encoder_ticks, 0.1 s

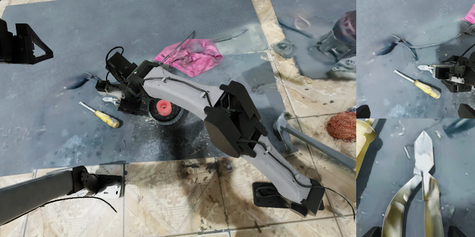R joints 58 150 133 -44 -14 -25, 296 233 14, 4 52 -85, 100 -9 0, 70. L joints 12 76 99 -84 7 10, 275 351 305, 47 -1 -88, 1 -100 2, 92. Camera 41 2 569, 34 6 -94, 5 -100 -4
2704,3758,3561,1552,1890,1768,70,2188,2914,3174,1089,2130,2161,92

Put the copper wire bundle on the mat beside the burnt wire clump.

2704,3755,3555,1537,1872,1771,70,2188,2914,3174,1089,2130,2161,92
